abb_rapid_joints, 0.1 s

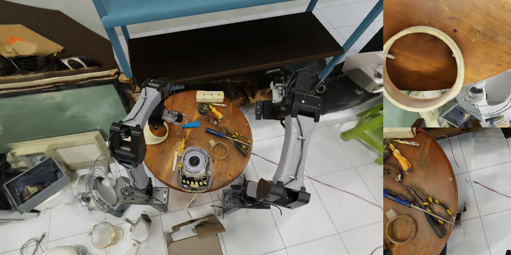R joints -13 77 100 -85 -6 -12, 277 -271 312, 47 2 -88, 1 -100 -1, 92. L joints -12 102 90 -85 -8 77, 297 193 145, -9 17 -98, -100 -2 9, 37. Camera -138 6 958, 46 2 -89, 3 -100 -1
T_ROB_R: MoveAbsJ [-13.2,76.9,99.9,-84.8,-6.4,-11.9], vmax, fine, tool0;
T_ROB_R: g_MoveTo 92.0;
T_ROB_L: MoveAbsJ [-12.4,102.0,90.3,-84.9,-7.8,76.7], vmax, fine, tool0;
T_ROB_L: g_MoveTo 36.7;

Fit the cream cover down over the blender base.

T_ROB_L: MoveAbsJ [-13.1,103.8,89.5,-86.8,-8.0,78.7], vmax, fine, tool0;
T_ROB_L: g_MoveTo 36.0;
